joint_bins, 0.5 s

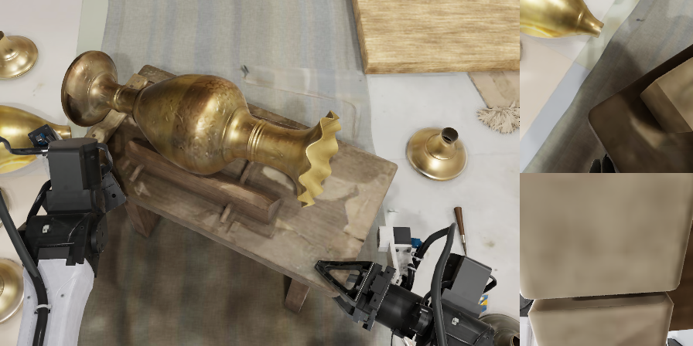R joints -28 57 41 -58 -81 19, 215 -116 244, 51 85 -14, -8 -11 -99, 33. L joints 2 77 68 -41 -13 -26, 363 246 224, 63 26 -73, 50 -85 13, 0. Camera 4 -3 970, 45 -3 -89, -1 -100 3

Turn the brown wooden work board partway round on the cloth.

128 125 127 131 128 134 195 131 103 102 144 135 106 0
